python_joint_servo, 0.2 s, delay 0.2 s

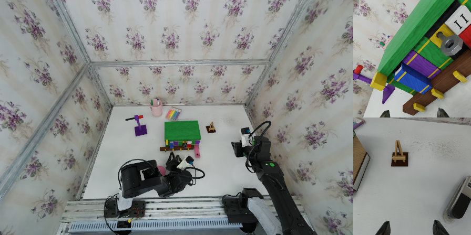R joints -5 46 34 -26 -10 -8, 277 -297 180, 80 11 -59, 13 -99 0, 49. L joints -72 112 31 54 -75 23, 255 47 86, 99 7 -12, -4 -66 -75, 49. Camera -118 48 884, 64 -2 -77, -2 -100 0
right.servo_j([-0.088, 0.799, 0.592, -0.453, -0.168, -0.137])
right.gripper.move(0.049)
left.servo_j([-1.250, 1.957, 0.547, 0.937, -1.301, 0.395])
left.gripper.move(0.049)

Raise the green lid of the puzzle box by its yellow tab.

right.gripper.move(0.050)
left.servo_j([-1.191, 1.873, 0.472, 0.920, -1.219, 0.014])
left.gripper.move(0.050)
